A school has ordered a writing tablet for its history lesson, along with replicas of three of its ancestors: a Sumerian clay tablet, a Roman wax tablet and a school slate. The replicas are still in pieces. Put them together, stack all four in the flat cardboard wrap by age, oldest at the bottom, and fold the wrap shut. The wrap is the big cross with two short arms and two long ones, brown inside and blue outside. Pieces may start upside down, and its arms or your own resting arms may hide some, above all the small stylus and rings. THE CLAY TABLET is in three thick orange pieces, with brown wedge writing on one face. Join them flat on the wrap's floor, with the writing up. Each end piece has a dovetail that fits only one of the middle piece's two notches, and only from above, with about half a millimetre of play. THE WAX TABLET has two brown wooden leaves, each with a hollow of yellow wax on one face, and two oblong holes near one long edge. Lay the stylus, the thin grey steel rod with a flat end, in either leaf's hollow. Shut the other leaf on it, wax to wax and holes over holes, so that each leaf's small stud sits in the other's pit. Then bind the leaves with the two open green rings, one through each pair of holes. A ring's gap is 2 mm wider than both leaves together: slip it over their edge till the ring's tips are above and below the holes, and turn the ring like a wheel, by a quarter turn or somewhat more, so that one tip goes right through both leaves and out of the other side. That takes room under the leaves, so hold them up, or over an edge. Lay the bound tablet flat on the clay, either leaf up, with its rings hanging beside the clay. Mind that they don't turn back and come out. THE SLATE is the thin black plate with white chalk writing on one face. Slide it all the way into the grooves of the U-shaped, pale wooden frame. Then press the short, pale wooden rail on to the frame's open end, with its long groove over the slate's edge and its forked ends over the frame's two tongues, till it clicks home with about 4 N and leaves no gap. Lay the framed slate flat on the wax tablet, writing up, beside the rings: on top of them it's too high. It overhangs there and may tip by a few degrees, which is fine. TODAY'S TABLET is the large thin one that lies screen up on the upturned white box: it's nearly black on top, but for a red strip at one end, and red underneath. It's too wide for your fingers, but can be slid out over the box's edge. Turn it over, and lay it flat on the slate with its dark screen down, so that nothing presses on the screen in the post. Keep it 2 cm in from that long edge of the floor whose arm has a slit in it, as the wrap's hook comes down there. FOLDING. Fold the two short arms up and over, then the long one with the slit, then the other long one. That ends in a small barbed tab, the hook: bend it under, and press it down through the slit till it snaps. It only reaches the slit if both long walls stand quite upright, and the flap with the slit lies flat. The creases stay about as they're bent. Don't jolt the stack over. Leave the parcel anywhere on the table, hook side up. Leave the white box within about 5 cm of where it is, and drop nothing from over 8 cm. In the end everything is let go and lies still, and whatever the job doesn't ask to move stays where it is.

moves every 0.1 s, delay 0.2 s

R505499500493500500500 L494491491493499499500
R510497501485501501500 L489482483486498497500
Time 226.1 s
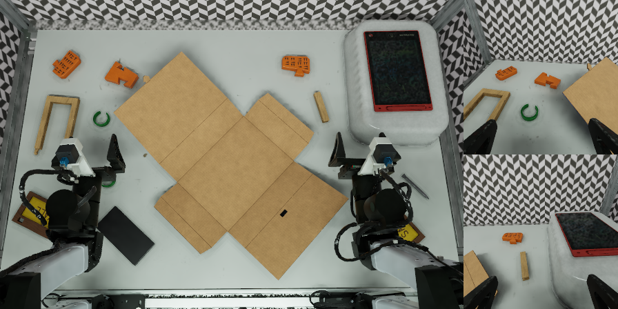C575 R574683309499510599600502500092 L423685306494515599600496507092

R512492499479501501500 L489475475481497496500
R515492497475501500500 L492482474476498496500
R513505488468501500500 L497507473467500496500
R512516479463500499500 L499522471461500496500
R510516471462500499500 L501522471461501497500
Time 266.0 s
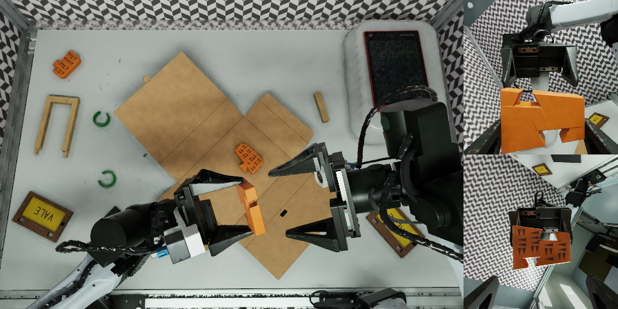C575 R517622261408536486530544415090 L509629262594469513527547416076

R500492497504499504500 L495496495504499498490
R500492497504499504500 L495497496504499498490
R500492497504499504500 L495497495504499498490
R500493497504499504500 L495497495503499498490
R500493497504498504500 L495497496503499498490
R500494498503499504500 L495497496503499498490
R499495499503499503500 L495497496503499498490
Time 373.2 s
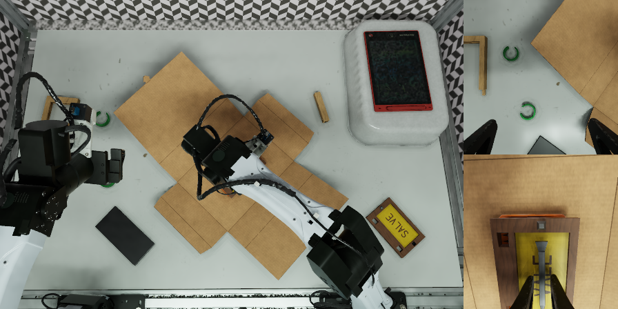C575 R507708291516597517572500431017 L433673294505585552600500491091

R498487498
R496475496
R506462499499504501500
R518454501499508501500
R534464503498512501508
R544472506498514502508
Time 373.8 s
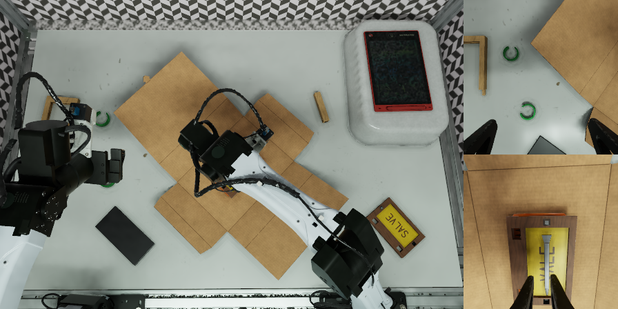C575 R506700292516597518571501430017 L433673294505585552600500491091

R549478508498516503500
R534484503498511503500
R531488500498510503506
R532490499498511504506
R539489499499513505500
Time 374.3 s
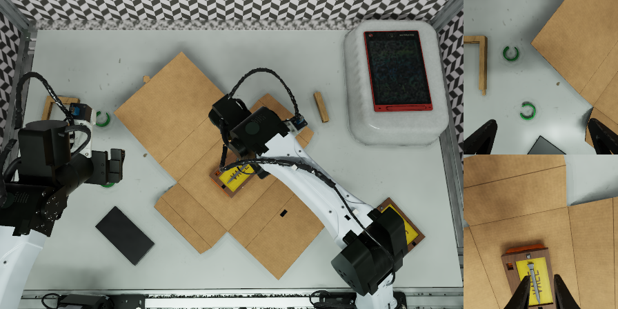C575 R522694298519597513558500419027 L433673294505585552600500491091

R530487501500511505500
R531487500501511505506
R531489499501512506506
R538490496500514506500
R528490499502511506500
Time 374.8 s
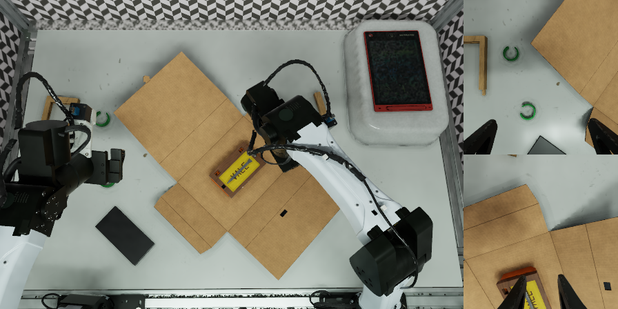C575 R536692298520598508546498411035 L433673294505585552600500491091

R528490499502512506506
R529491496502512506506
R536492494502514506500
R528492496503512505500
R527491494503512505507
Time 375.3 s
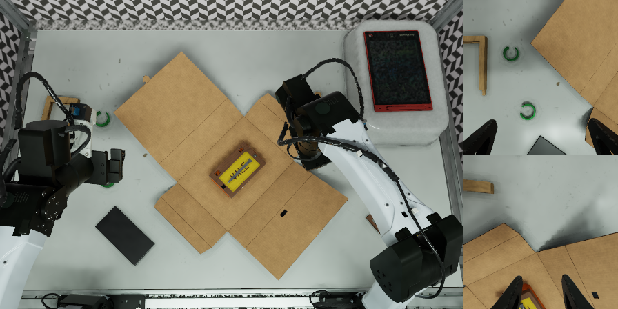C575 R551691298519598503531497405041 L433673294505585552600500491091

R528492492503512506507
R535494488503515506500
R527493492503512505500
R526493490504512505506
R526495488503513506506
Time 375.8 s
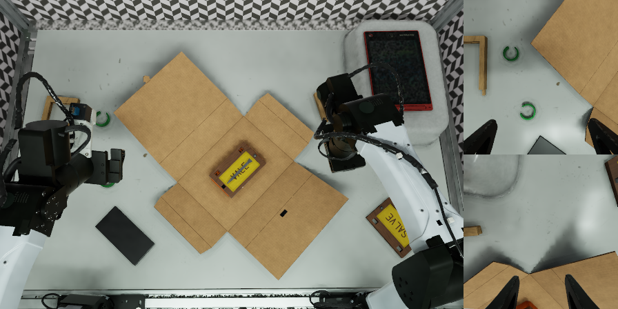C575 R566689296517599500513498401047 L433673294505585552600500491091

R532496482503515506500
R538495481504518506507
R535496479504518505507
R530497479504517505500
R528498477504517505507
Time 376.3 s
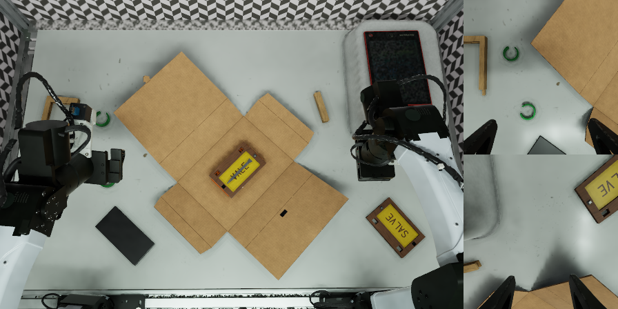C575 R581689290514599497494498400059 L433673294505585552600500491091

R528499475504518505507
R525499476505517505500
R524500474505517505507
R522502472505518505507
R519502474505516505500
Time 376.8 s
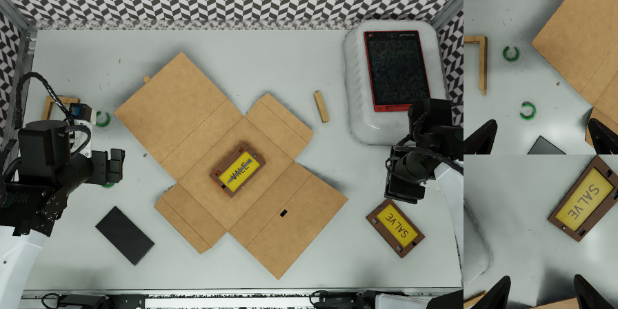C575 R594689280510599495471498404068 L433673294505585552600500491091

R517503473505517504506
R516504471506518504506
R512504474505516504500
R512505472506517504507
R511506470506518504507
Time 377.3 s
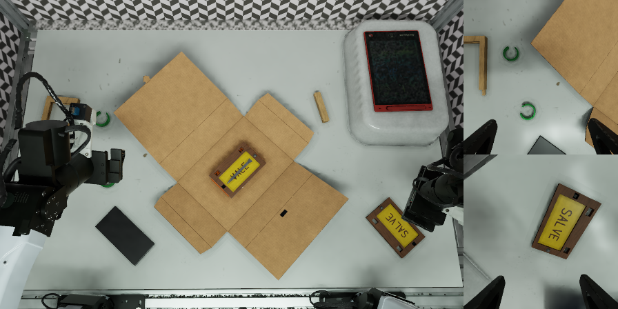C575 R604690267506600495449498414077 L433673294505585552600500491091

R507507474505516503500
R504507476505515503507
R502508480506514503507
R502509479506514503500
R501506483505512502500
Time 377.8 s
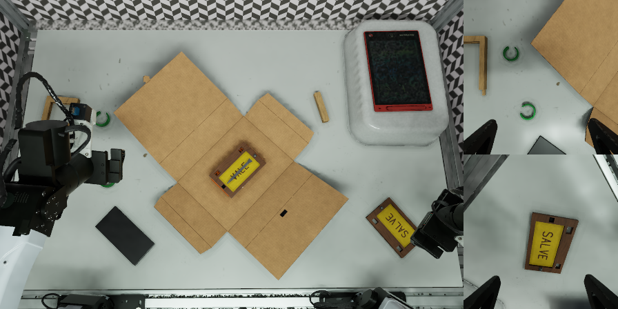C575 R609693256502600496433498426090 L433673294505585552600500491091

R499508492505508501500
R498511497505505501500
R497513499505504501500
R498512501505503500500
R499510502505503500500
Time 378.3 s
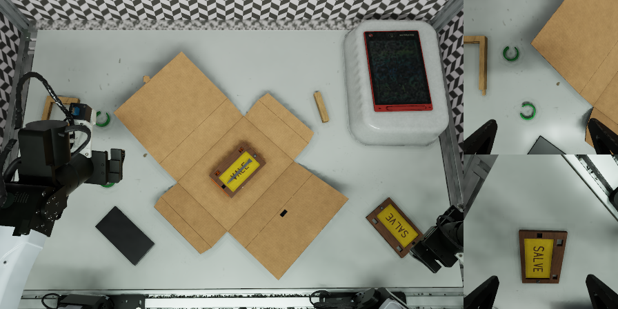C575 R610696250500600496425497433090 L433673294505585552600500491091

R499510502505503500500
R499510501505503500500
R498509501504502500500
R498506502504502500500
R498503503504502500500
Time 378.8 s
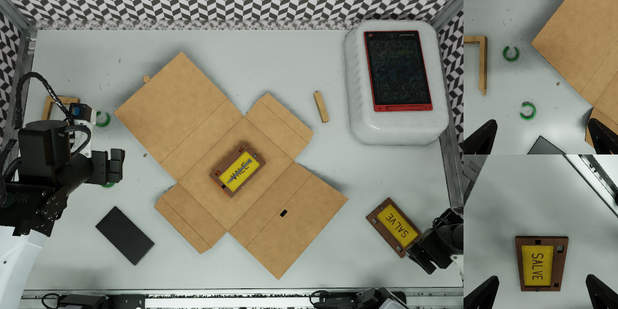C575 R610700249500600497424498435090 L433673294505585552600500491091

R498502502504502500500
R497502501504502501500
R497502501504501501500
R497502501504501501500
R497502501503501501500
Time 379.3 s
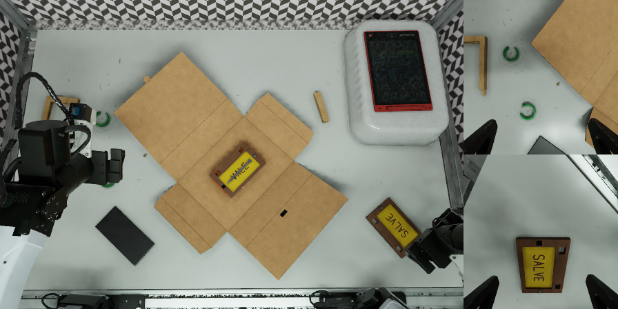C575 R610700250501600498424499435090 L433673294505585552600500491091

R497502501503501501500
R496502501503501501500
R496502501503501501500
R496502501503501501500
R497502501503501501500
R497502501503501501500
R497502501503501500500
R498501501503501500500
R498501501503501500500
R498501501
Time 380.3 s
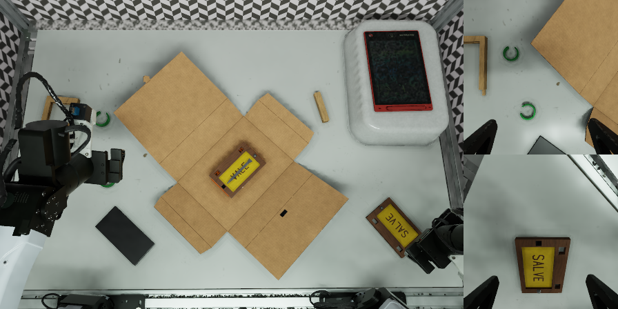C575 R610701250500600498424499435090 L433673294505585552600500491091

R498501501
R498501501
R498500501
R498500501
R498500501
R498501501
R498501501
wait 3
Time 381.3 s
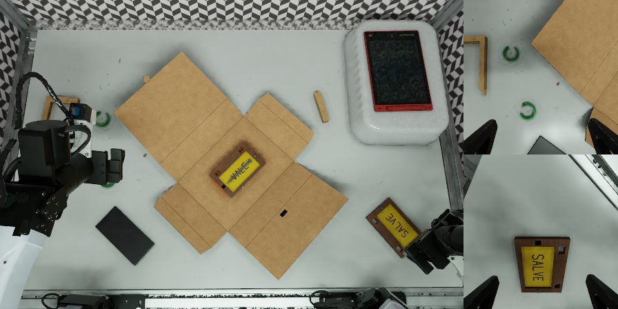C575 R610701250500600499424500435090 L433673294505585552600500491091

hold
R500507500
R500513500
R501512500
R502512501
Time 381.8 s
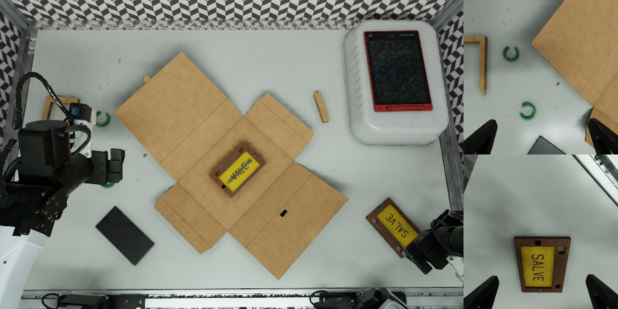C575 R609702249500600500423500436090 L433673294505585552600500491091

R503512502
R502514500
R501511501
R502509501
R502509501499500500500
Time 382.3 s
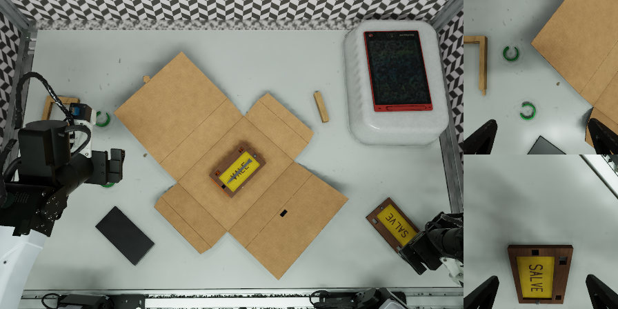C575 R609707249500600501423501437090 L433673294505585552600500491091

R501511500
R501512500
R501510500
R501507500
R501504500
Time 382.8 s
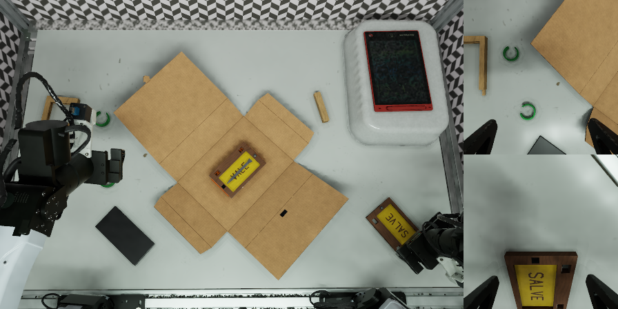C575 R610710249500600501423501437090 L433673294505585552600500491091

R501503500
R500503499
R500503499
R500503499
R499503498
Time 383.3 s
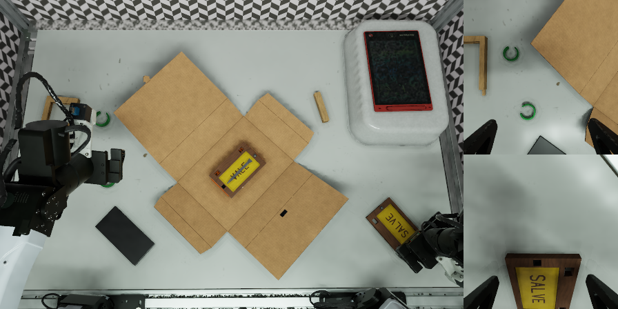C575 R610710250500600501423501437090 L433673294505585552600500491091

R499503498
R499502498
R500502499
R500502499
R500502499
R500502499
R499505499
R499507500
R499507500
R499508500
R500509500
R500508500
R500505501
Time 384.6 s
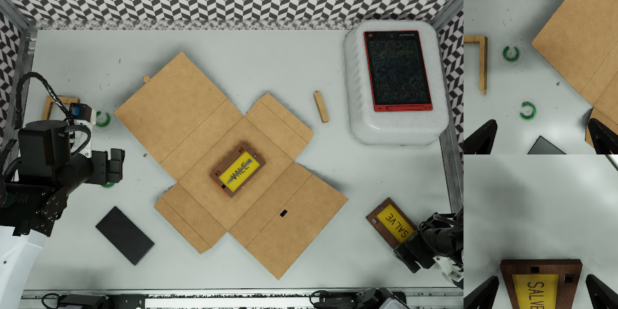C575 R610713249500600501422500437090 L433673294505585552600500491091

R501502501
R501501501
hold
hold
hold
